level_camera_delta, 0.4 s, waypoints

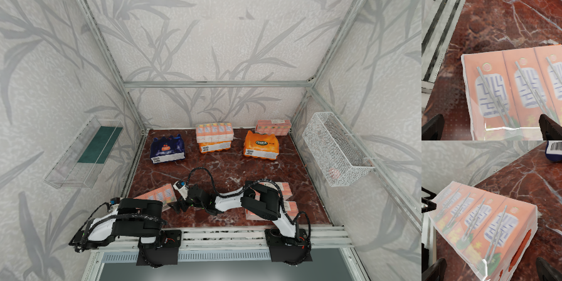R -194 823 291, -88 39 25, 40 35 85, 90. L -400 825 214, 3 74 67, 95 -22 21, 93. Camera 901, -1 77 64, 100 1 0

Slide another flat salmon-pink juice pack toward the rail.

R499503499500501500501 L510498503502500495500
